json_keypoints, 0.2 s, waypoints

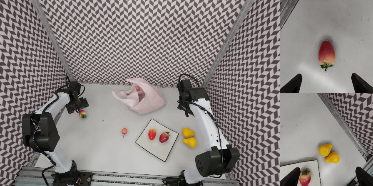R 316 -336 262, 29 -46 -84, -61 -77 21, 92. L 391 375 114, 28 20 -94, 57 -82 -1, 81. Camera -116 -48 881, 66 2 -75, 5 -100 2
{"right": {"points": [281.3, -280.8, 363.3, 349.9, -292.9, 250.8, 282.3, -378.5, 274.1]}, "left": {"points": [357.0, 350.8, 227.2, 419.1, 333.2, 114.2, 362.0, 416.1, 114.7]}}

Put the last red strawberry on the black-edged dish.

{"right": {"points": [281.3, -280.8, 363.3, 350.1, -292.6, 250.7, 282.0, -378.9, 274.2]}, "left": {"points": [358.8, 349.7, 222.0, 418.4, 329.8, 108.0, 362.7, 414.2, 108.9]}}
